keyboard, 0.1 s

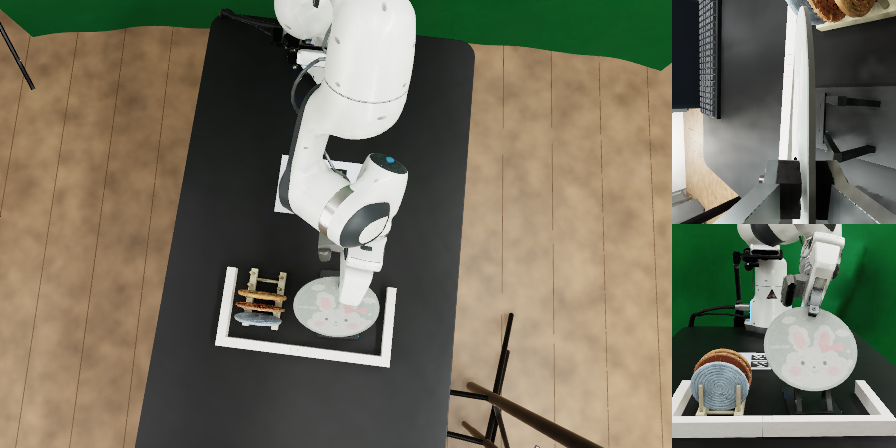R 15 1063 62, -27 71 -65, 3 68 73, 3. Camera 1242, 0 99 17, 100 0 0

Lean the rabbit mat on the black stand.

> x3
